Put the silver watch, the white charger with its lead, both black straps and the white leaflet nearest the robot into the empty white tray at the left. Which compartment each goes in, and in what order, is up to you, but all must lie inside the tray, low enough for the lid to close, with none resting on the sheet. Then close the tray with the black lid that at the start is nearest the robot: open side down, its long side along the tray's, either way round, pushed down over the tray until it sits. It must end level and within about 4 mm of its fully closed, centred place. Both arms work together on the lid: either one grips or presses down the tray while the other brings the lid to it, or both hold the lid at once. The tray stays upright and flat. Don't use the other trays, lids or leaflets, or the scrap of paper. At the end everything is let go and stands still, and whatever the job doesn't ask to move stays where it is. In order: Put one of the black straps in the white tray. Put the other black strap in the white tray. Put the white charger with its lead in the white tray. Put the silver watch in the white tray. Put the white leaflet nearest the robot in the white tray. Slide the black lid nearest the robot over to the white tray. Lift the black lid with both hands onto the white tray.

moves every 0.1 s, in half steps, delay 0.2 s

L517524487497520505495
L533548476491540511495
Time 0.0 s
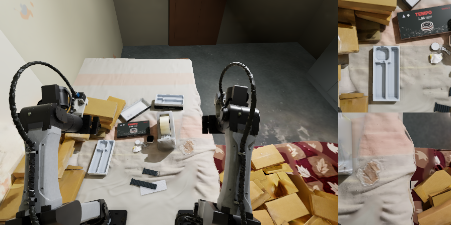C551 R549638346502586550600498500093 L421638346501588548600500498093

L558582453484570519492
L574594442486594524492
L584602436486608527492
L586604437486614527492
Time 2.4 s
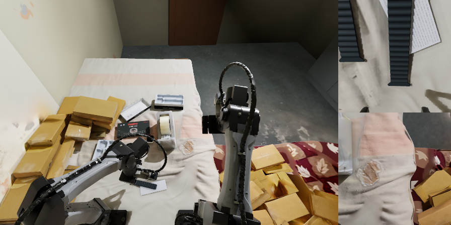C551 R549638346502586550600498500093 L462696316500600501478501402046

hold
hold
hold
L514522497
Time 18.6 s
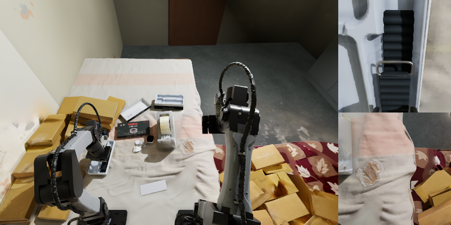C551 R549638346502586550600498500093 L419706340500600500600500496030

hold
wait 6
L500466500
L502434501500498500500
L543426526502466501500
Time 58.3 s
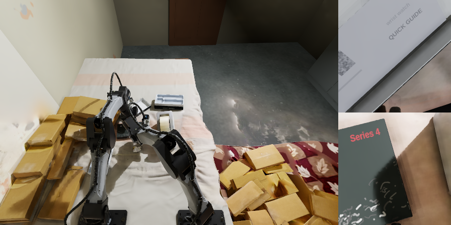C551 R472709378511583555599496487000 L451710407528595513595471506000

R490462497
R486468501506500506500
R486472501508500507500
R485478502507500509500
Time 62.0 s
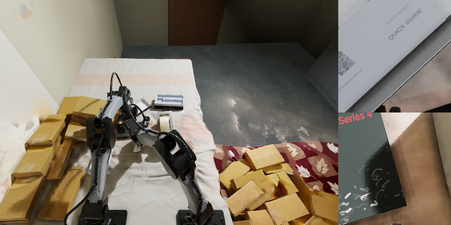C551 R472710376511584553599496487000 L451710407528595513595471506000

R500502504 L500502496
R497500510 L501502491
R496500514 L501502487
R497502517 L500500484
R508512514496502495500 L499488490
R517522510493502491500 L497488489503502499500
R523528509493502489500 L496488491
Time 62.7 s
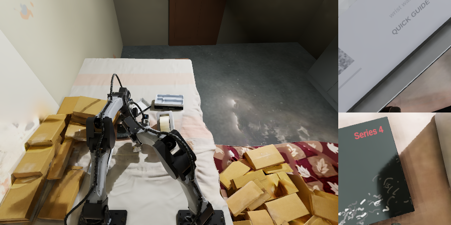C551 R470707378509583556599498487000 L451712406529595512595471506000

R530534508492502486500 L495488488
R534536513492504486500 L495488488501504498500
R535538516493504484500 L495488488501506498500
R535540516494504483500 L494488487501506498500
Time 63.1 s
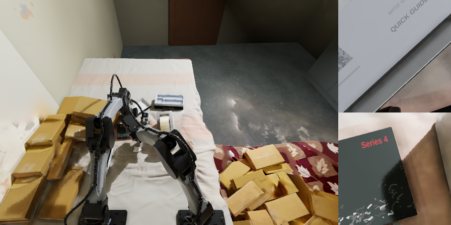C551 R470705379509582556599499486000 L451712405529595512595470506000

R533540515492504482500 L491488488501506498500
R533538515493504480500 L489488487501506498500
R532536517495504481500 L487488487
R533536515495504481500 L485488486
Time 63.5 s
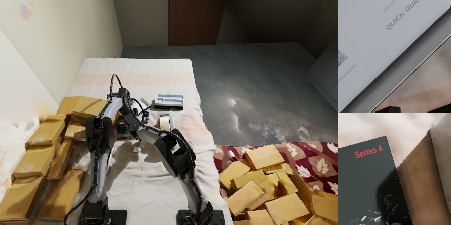C551 R471706381511582556599497485000 L451712405531594512595469504000

R533536515493504480500 L484488488502506501500
R533536515492504482500 L483488485502506501500
R533538515494504483500 L480488486501506503500
R534538513493502484500 L480488483501506503500
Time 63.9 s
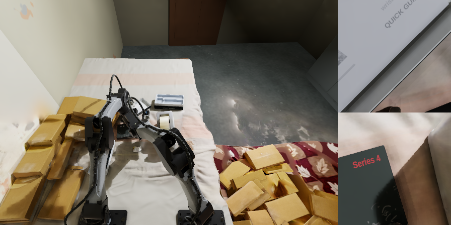C551 R472706384513582556599495484000 L451712405532594512594467502000

R531540514493500484500 L477488484501506505500
R526538515494500487500 L476488481501508505500
R522538513494498487500 L476490481500508507500
R518538513494498490500 L474488482502508508500
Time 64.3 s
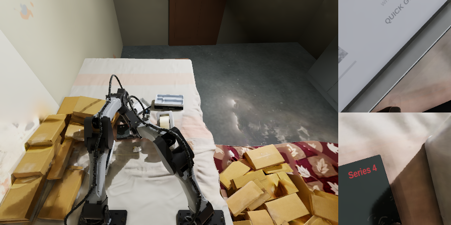C551 R473706385514582556598494484000 L451712404533594511594467500000

R515538514494498490500 L472488481502508508500
R511538513493498491500 L468490479501508510500
R508538514495498492500 L467490481501508510500
R507540511492498493500 L466488480501508510500
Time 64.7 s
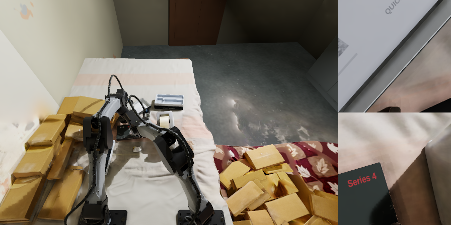C551 R473706386515581556599493485000 L450712403533594510595468497000

R506542510492498493500 L465490477501506510500
R508542510492498493500 L468490479501504510500
R513542505492498493500 L472490484502504508500
R514542504492498493500 L478488489502504508500
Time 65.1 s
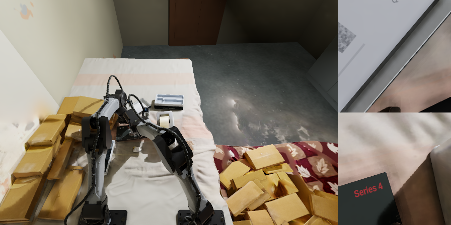C551 R472705388514581557599493486000 L447712401532594509595469494000

R514542504492500493500 L480488490503502507500
R515542502492500493500 L479488492503502507500
R515542502492500493500 L479488492502500508500
R513536501492500493500 L482490494501500505500
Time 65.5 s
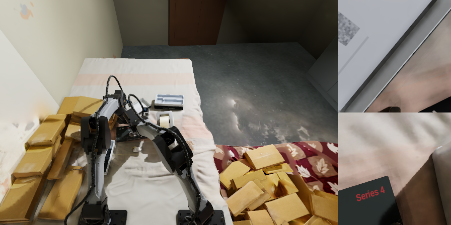C551 R472706388513581557599493486000 L447712400531595509595469493000

R511528502494500494500 L489490498
R510528499494500494500 L496488500
R510526494493500496500 L502490501
R510526492493500496500 L503492502
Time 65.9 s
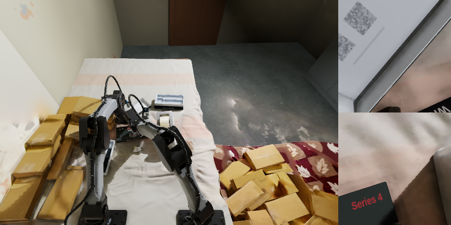C551 R472707389514581557599492487000 L444712399529595509596472493000

R510526492493502496500 L503496502
R510526492493502496500 L503498502
R511526493493502496500 L503498502
R511526490493502496500 L503498502
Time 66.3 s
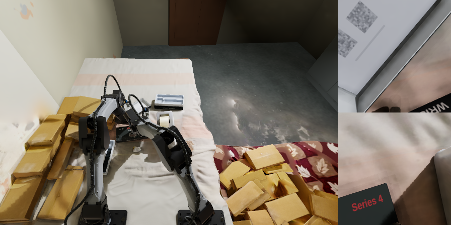C551 R472707390514581557599492487000 L444711399528595509596472492000

R511526490493502496500 L503498502
R511526490493502496500
R511526490493502496500 L503498502
R511526490493502496500
R511526490493502496500
R511526490493502496500
R510506492493502496500 L504498505
R508488491493502496500 L504498505
R506468490493502496500 L506498506
R504450489 L508500507
R501448463495500501500 L509502505
R494448443494500506500 L507504504
R492454416492500509500 L507508500
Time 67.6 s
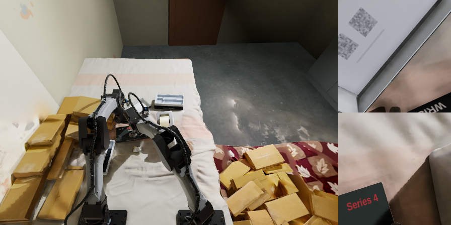C551 R473706389517583554598489487000 L444710400528595511596472492000

R490450403493502512500 L511512497
R483452395494502515500 L512512495
R480454397495502516500 L514512497
R482462417500504516500 L514512497
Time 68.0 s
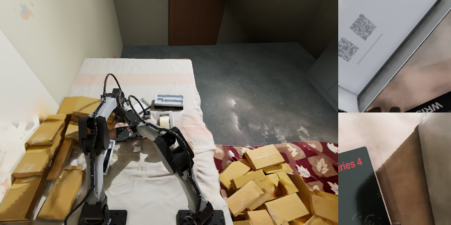C551 R475707379517586547598487488000 L445709401528595511596472492000

R486470438502504515500 L512512495
R486468464503504514500 L509512496
R484462484506504513500 L508512495
R482452494511502513500 L505512496
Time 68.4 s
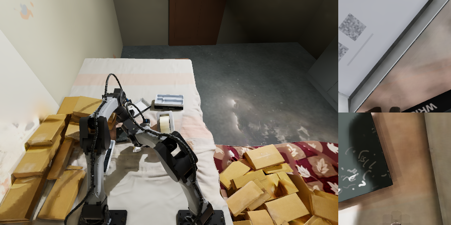C551 R475709366516589542599488488000 L446709401528595511596472492000

R482450494510502511500 L503512495
R484450495510502511500 L503512495
R484450495510500511500 L503512495
R487454495508500510500 L503512495
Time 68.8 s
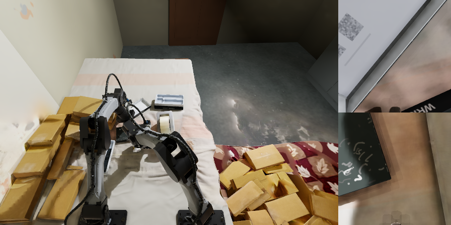C551 R474709365515590542599490487000 L447709401528595511596472492000

R491468495506500506500 L503512495
R498488496 L501512494
R502504497 L500512496
R504508498 L500510496
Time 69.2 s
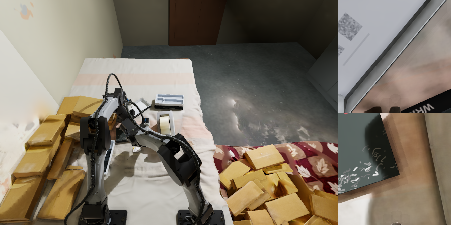C551 R472702365510588546599496486000 L447709400529595511596472493000

R504506498 L499508497
R503506499 L499508497
R503506499 L499508497
R503506499 L499508497
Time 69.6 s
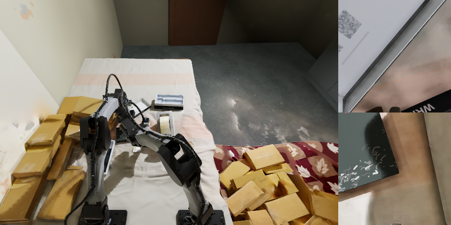C551 R472702365510588545599495486000 L447709400529595510596472493000

R502506501 L500506500
R502506501 L500504500
R502504501 L500504500
R502504501 L500504500
R502504501 L500504500
R502504501 L500504500
R502504501 L500504500
R502504501 L500504500
R502504501
R502504501
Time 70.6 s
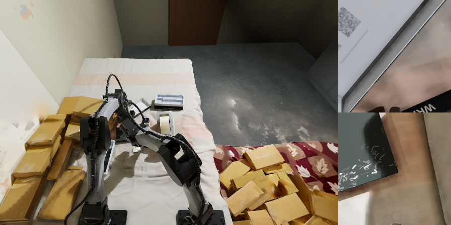C551 R472702365511589545599495486000 L447710400529595510596472493000

hold
hold
hold
hold
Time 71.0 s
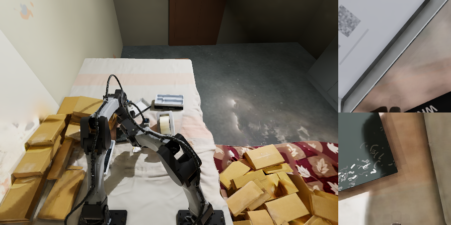C551 R473703365511589545599495486000 L447710400529595509596472493000

hold
R498512503
R497524505
R498534508
R497538510
R495532513
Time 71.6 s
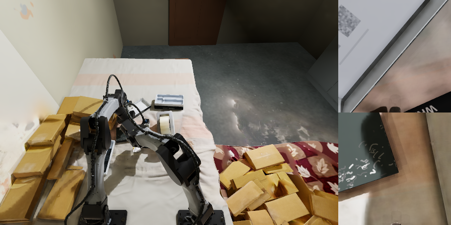C551 R473706365512589544599494486000 L447710400529595509596472493000

R493526516
R492516521
R496512523
R495504527
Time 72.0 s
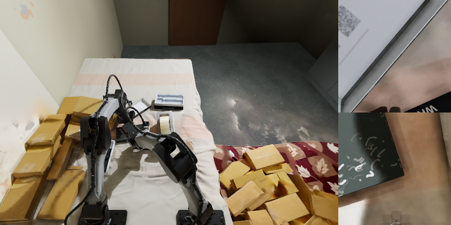C551 R472711365512589544599493487000 L447710400529595509596472493000

R496502530 L500498500
R495502532 L501498498
R497502528
R497502524 L500498496
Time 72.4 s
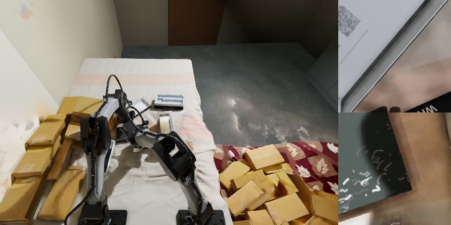C551 R471712368511588546599494487000 L447710400529595509596472493000

R497502521 L500498496
R499500521 L499500495
R505500519498500499500 L498500496
R509500520 L498500496
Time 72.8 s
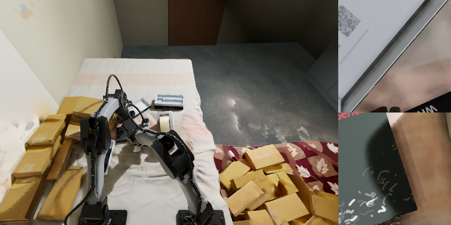C551 R471712372511588547599494487000 L447710400529595509596472493000

R509500520498500496500 L497500498502502501500
R510500522499502495500 L497500498
R512500523 L495500497
R513500522500502496500 L495500497
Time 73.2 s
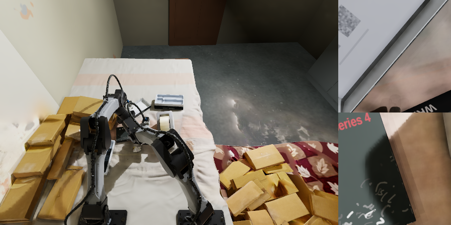C551 R471712374512588547599493486000 L447710400529595509596472493000

R515500525501502494500 L496500495
R515500525501502494500 L495500492500504500500
R514500527501502494500 L494500494
R514500527501502494500 L492500493
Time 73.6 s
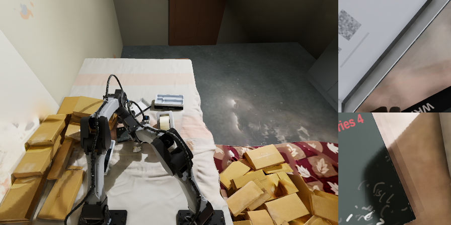C551 R472712377514587547599492486000 L447710400529595510596472493000

R512500526503502495500 L491500492497506501500
R512498526503502495500 L491500492499506502500
R510498527 L489500491499506502500
R509500528503500499500 L487502490499506502500
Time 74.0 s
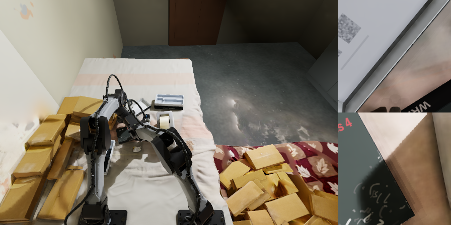C551 R474712380516586548598489486000 L447710401529595511596472491000

R506498529 L487502487499506502500
R505498526503498502500 L485504486499508502500
R501498526 L484504484498508503500
R496498526505498503500 L483504481496508502500
